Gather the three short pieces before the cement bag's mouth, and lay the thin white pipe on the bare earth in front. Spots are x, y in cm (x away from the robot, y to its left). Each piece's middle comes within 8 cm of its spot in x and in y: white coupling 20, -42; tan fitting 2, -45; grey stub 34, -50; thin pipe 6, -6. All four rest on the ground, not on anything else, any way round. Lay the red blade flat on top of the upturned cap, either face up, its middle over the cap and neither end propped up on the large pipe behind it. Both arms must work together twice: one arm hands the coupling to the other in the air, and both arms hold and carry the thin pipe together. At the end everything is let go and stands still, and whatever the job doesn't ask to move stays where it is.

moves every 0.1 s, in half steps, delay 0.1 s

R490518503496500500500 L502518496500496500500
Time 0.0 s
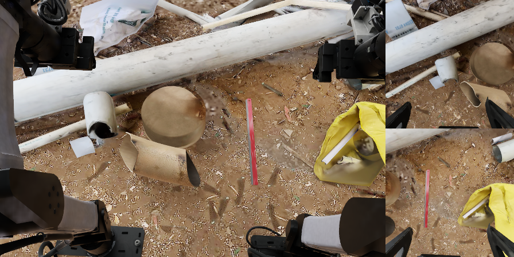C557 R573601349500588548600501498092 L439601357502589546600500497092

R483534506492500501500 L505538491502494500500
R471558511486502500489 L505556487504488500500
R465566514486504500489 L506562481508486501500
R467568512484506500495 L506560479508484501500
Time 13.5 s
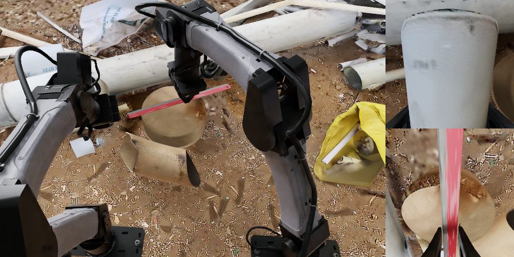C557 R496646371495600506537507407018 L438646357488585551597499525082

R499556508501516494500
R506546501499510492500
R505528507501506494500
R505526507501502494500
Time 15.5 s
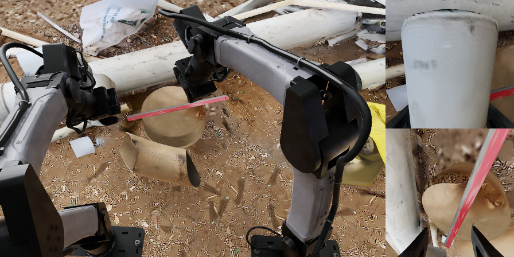C557 R497642374471592528547539421053 L444644360513586549595476517082

R509476505526458519507 L565458537506534447500
R506476503527458521505 L566460535508534447500
R502476502529458521507 L566460535508534447500
R502476500529458521505 L566458533508532447500
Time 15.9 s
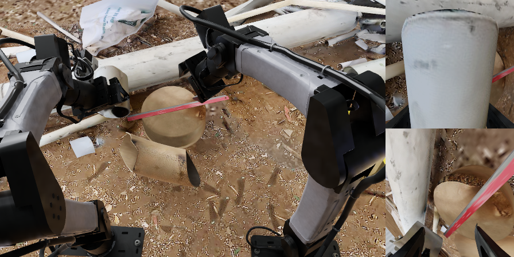C557 R498638375455582535554556437062 L451642364539580546588453507082

R502474500529458521507 L566458533508532445500
R502472500529458523505 L564456531510532445500
R500472500529456523507 L566456529509532443500
R500472498529456523505 L568454528509532443500
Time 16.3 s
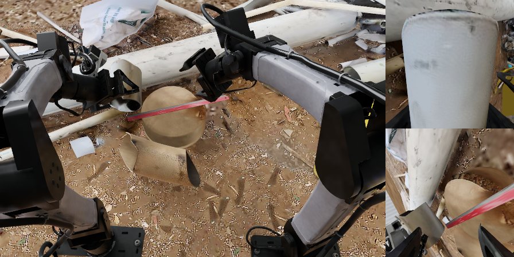C557 R499634376440571537556571456071 L459640368563567540574433497082

R498472498531456525507 L570454528509532443500
R498470496531456525505 L573452526509532443500
R498472496531456525507 L573450524510530445500
R498476498533456526505 L575448522512528446500
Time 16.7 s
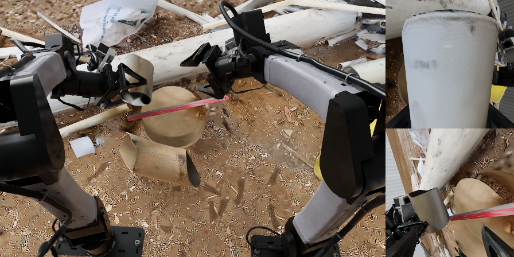C557 R499630377425557533552582477079 L467638372581550532555417491082

R500480500531458525507 L576446509511524454500
R500490498525462521506 L570448494506520461500
R498498500520468518500 L564458481498516466500
R494498501516474516505 L556468475493512473500
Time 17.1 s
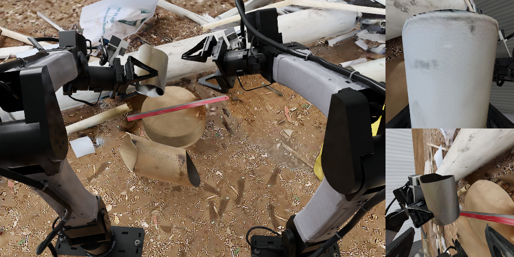C557 R499624377413542527544590500088 L476634375590533528540411479082

R494496501514478513505 L547468472490510479500
R494498503509482509500 L541464475492508485500
R497500506509484509500 L538466478494508487500
R497496510509488509500 L536472478495508489500
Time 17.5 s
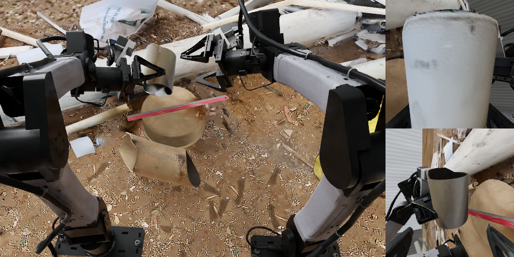C557 R498622375408535520537592510091 L481631374592528526534408479082

R498492514511488509500 L534476480493508489500
R498490514511488507500 L534478480495508491500
R498492516509490507500 L530480480495508491500
R500492518509494505500 L524484481495508493500
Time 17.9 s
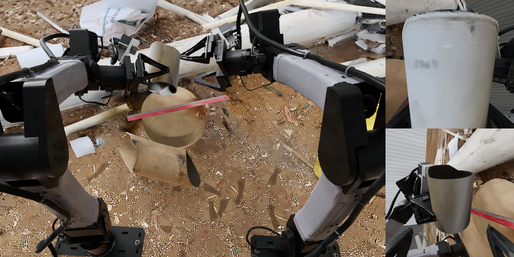C557 R497621375407532517534593513091 L483630373593527526533408480082

R500494518506496503500 L518486484497508492500
R502496520506498501500 L517488486499508494500
R502496520506498501500 L517488486499508494500
R502496520506498501500 L517488486499508494500
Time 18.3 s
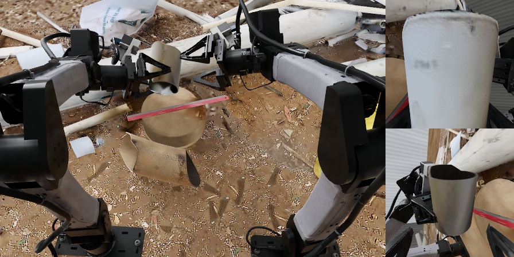C557 R497620374406531516533593515091 L484629373593527525532407481082

R502498520 L517488486499508494500
R502498520 L517488486499508494500
R502498520 L517488486499508494500
R502498520 L515488486499506494500
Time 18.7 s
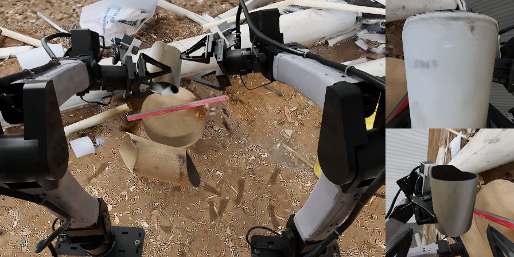C557 R497620374406531516533593516091 L485629373593527525532407481082

R502498520 L509488489499506494500
R502498520 L505492493
R502500514 L504496498
R501502506 L502496500
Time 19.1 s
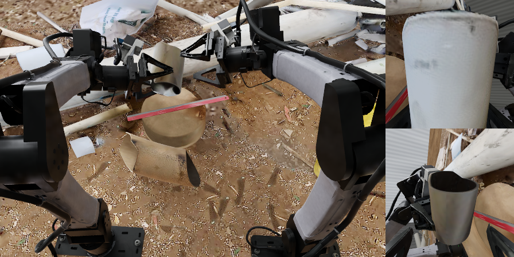C557 R497620376406530516533593517091 L486628371594525523530406482082

L502496500
L502496500
L502496500
hold
hold
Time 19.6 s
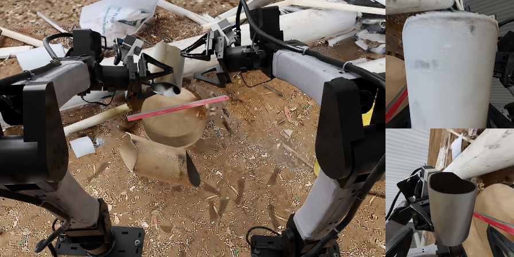C557 R497620377406530516532593517091 L486628371594525522529406482082

hold
hold
hold
hold
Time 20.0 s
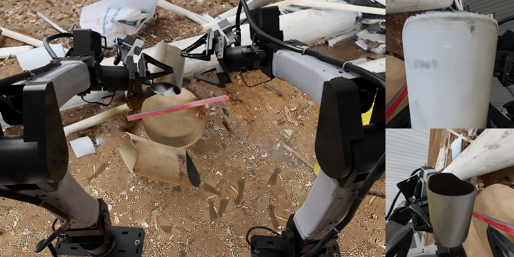C557 R497620377406530516532593517091 L486628371594524522529406481082

L510496499502500500490
R500500498 L520494496
L538490483
L547492470490496501490
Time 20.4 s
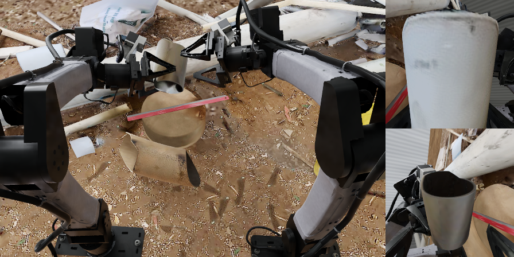C557 R497620377406530516532593517091 L488626371595523521528407475082

L537498474484494502490
L528502481482490502490
L523508489484488504490
L525508487486490504490
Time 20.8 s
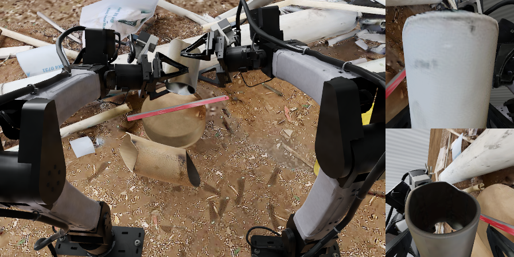C557 R497620377406529515532593517091 L497623367595522520527407475082

L515506492488490503490
L509508495490490503490
L508508497492490503490
L509510495494490503490
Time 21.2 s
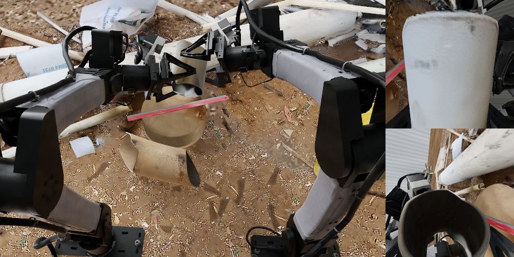C557 R497620377406529515532593517091 L500623365595523519527406477082

L509510495494490503490
L509510495492490503490
L508508497492490503490
L504508500492490503490
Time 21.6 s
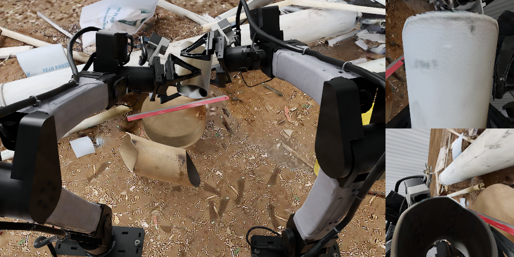C557 R497620377406529515532593517091 L503622364596523519527406477082

L498510502494490503490
L494512505494490503490
L494512505496492504490
L494512503496492504490
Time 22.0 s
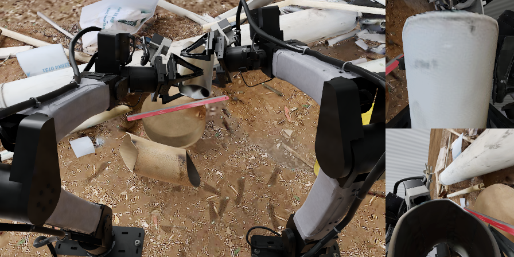C557 R497620377406529515532593517091 L503622364595523519527406478082

L494510505496492504490
L494510505498492504490
L494510505498492502490
L494508505498492502490
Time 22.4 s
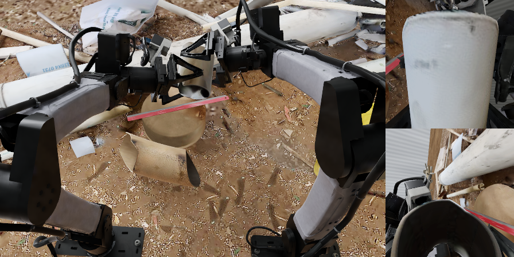C557 R497620377406530516532593517091 L503622363595523519527406479082

L494510505498492502490
L494510505496492504490
L494512505496492504490
L494510505496492502490
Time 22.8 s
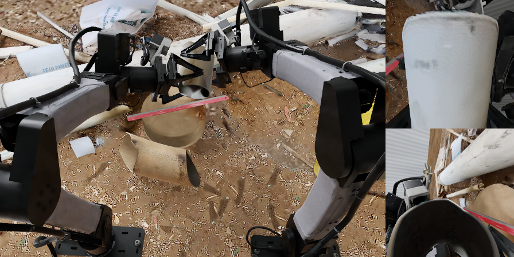C557 R497620377406530516532593517091 L503622364595523519527406479082

L494508505498492502490
L494508505498492502490
L494510505498492502490
L494510505498492504490
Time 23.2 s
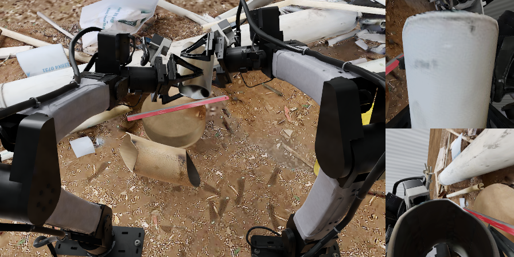C557 R497620377406530516532593517091 L503622364595523519527406479082

L494512503496492504490
L494512503496492502490
L494510505498492502490
L494510505498492502490
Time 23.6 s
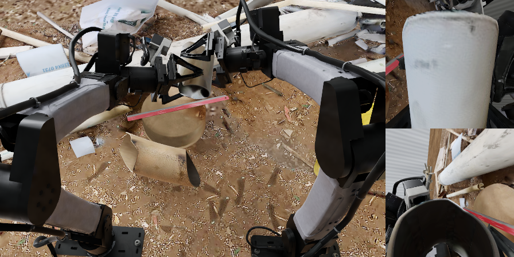C557 R497620377406530516532593517091 L503622364595523519527406478082

L494512503496492502490
L494512503496492504490
L494512503496492504490
L494512503496492502490
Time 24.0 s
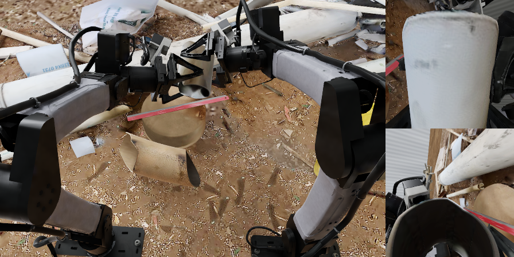C557 R497620377406530516532593517091 L503622364595523519527406478082

L494510505496492502490
L494510503496492502490
R500500500500500500470 L494510503496492502490
R500500500500500500470 L494510503496492502490
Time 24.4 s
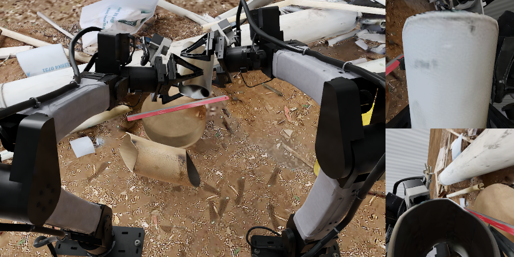C557 R497620377406529516532593518086 L503622364595523519527406479082

R502504500498500500481 L494508505498492502490
R502504502498500500481 L494508505498492502490
R502504502498500500481 L494508505496492502490
L494508505496492502490
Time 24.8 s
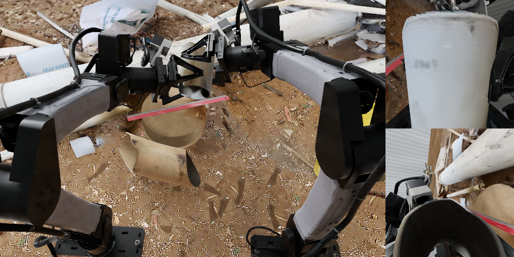C557 R497620376406529516532593518081 L503622363595523520527406479082

L494508505496492502490
L493506505496492502514
L494506505496492502511
L494506505496492502508
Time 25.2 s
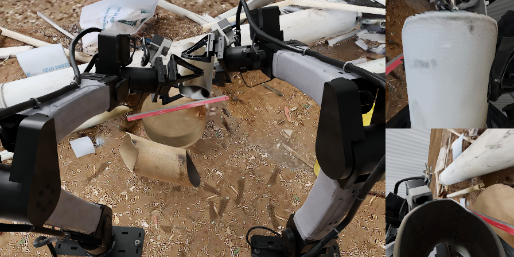C557 R497620376406529516532593518081 L503622363595523520527406478091

L495510507496492504500
R524490495 L493512507496492504500
R545476489 L491512507496492504500
R565480488501500492490 L470502505496492504500
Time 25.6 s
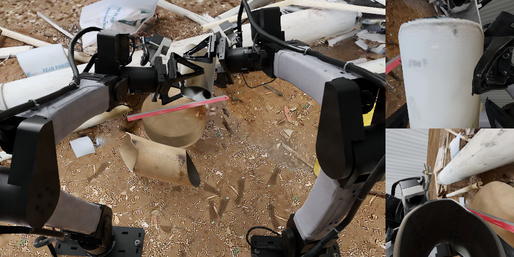C557 R500622376406532515534593513081 L503621363595523520527406478091

R570480492510500485490 L450492506496494504500
R549468502523496487490 L451484512504494502500
R545480509526496479490 L451472514516498500500
R551502506517498470490 L452476505514500502500
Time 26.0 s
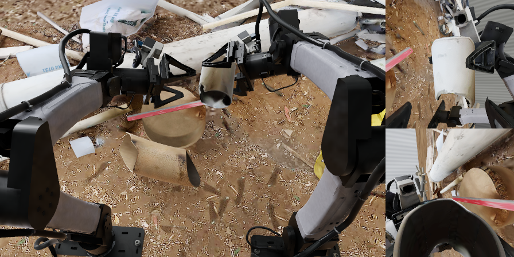C557 R511625373410541514542591502081 L498622362595525520528405485091

R563522505512502460490 L450488506517504504500
R570534510509504455490 L453494509523506505500
R572542510506504451490 L455500511527510507500
R574544510502506449490 L455506513527512509500
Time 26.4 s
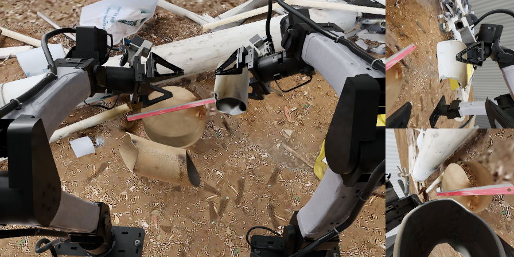C557 R522631370422560514561579498081 L491621360595527517529406485091

R576550509498506450490 L457506513533514510495
R580552509496506448490 L459506515540516512495
R579554507494508448490 L462514517542518513495
R581554505492508447490 L462520517542520515500
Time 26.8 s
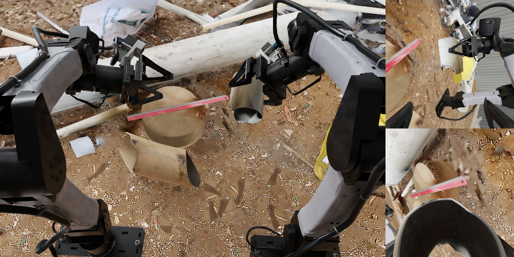C557 R532639369437577514576564492081 L486621359595529511531407479087

R580556499490508447490 L461524515542522515500
R580562495488508447490 L461528513540522518500
R583564490486510447490 L461530513540522519495
R585570482482512446490 L461530509537522520495
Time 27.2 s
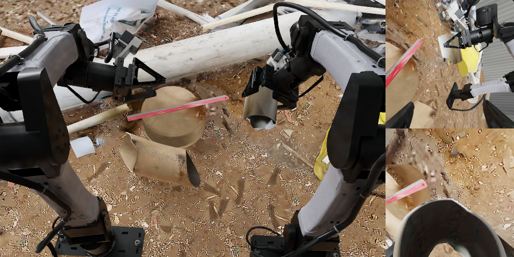C557 R544646368459590512589542486081 L482622359595532505531412464084

R587574484480512446490 L459530507533522520495
R589574488480514448490 L458532505529522521500
R582572493482512452490 L458534505526522519500
R576570491485512457490 L458536501524522519500
